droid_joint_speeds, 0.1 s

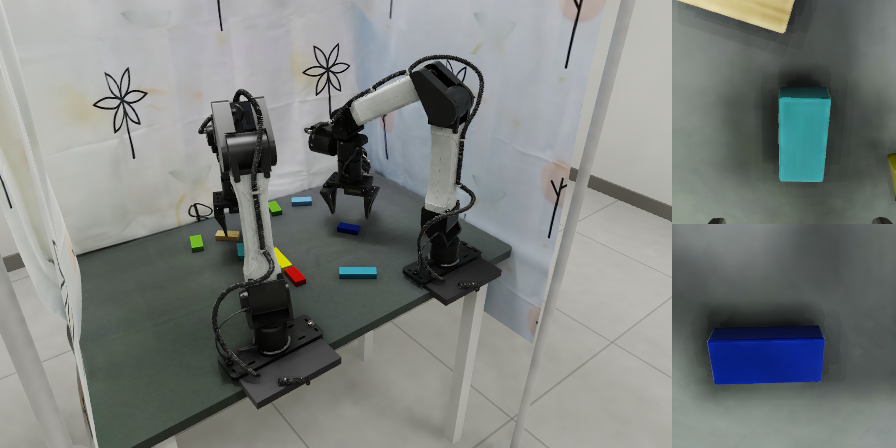R joints 19 91 60 -61 -1 76, 240 -144 69, -4 0 -100, -84 -55 4, 86. L joints -19 106 79 -63 0 5, 320 122 75, -1 1 -100, -41 -91 0, 57. Camera -703 601 762, 69 -51 -52, -60 -80 0

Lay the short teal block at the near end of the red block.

[-0.02, -0.01, -0.01, 0.02, -0.04, -0.04, 0.09, 0.00, 0.02, 0.02, 0.00, 0.00, 0.00, 0.40]
